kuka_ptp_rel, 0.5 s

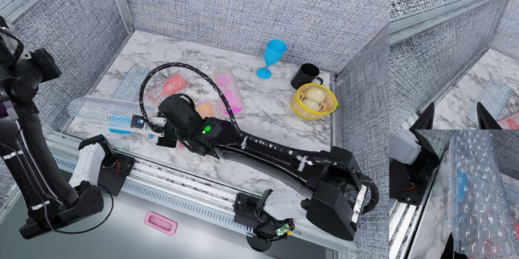R joints 72 87 62 -12 -10 -30, 111 126 189, 8 80 -60, 94 14 32, 1. L joints 41 35 69 -59 -1 0, 142 433 355, 67 60 -43, 67 -74 0, 50. Camera -91 -80 710, 41 13 -90, 30 -95 0

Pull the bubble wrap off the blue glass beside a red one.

R: PTP_REL {A1 0.06, A2 0.09, A3 0.32, A4 -0.49, A5 0.15, A6 -0.08}
R: GRIP(0.0)
L: GRIP(49.9)
